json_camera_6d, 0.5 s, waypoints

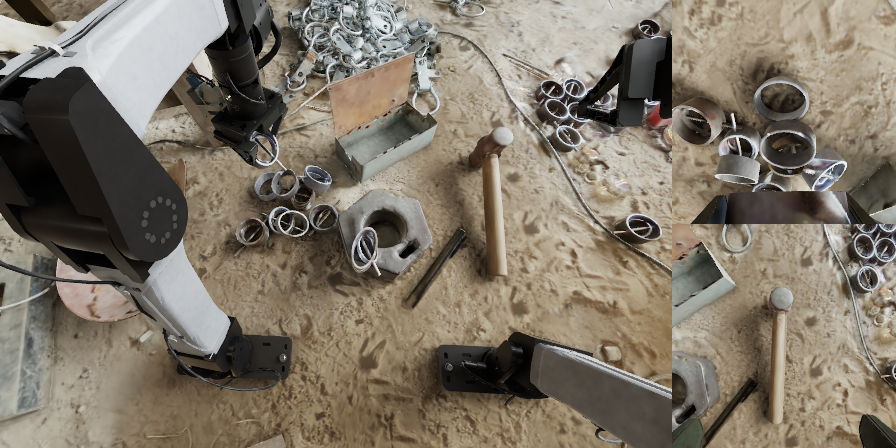R 319 -126 292, 5 -11 99, 100 0 -5, 92. L -138 -140 498, -3 44 90, 46 -79 40, 64. Camera 542, -4 -38 -92
{"right": {"position": [0.319, -0.126, 0.292], "rotation": [-0.005, -0.994, -0.112, 0.999, 0.001, -0.054], "gripper": 0.092}, "left": {"position": [-0.138, -0.140, 0.498], "rotation": [-0.887, -0.426, 0.180, 0.461, -0.790, 0.403], "gripper": 0.064}}

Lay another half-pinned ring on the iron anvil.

{"right": {"position": [0.319, -0.126, 0.292], "rotation": [-0.005, -0.994, -0.113, 0.999, 0.001, -0.054], "gripper": 0.092}, "left": {"position": [-0.136, -0.145, 0.493], "rotation": [-0.887, -0.432, 0.161, 0.459, -0.797, 0.391], "gripper": 0.023}}
